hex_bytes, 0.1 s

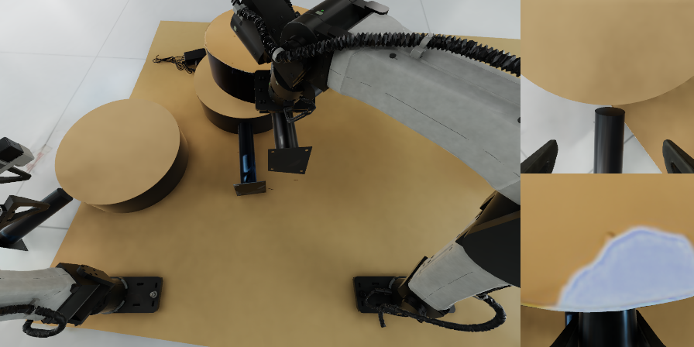R 34 372 333, -4 86 51, 100 3 3, 40. L -492 457 169, 32 90 30, 70 -1 -71, 93. Camera 572, -1 91 41, 100 1 0

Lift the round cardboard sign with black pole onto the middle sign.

81075C83B80581D808FFF800800800800800800000
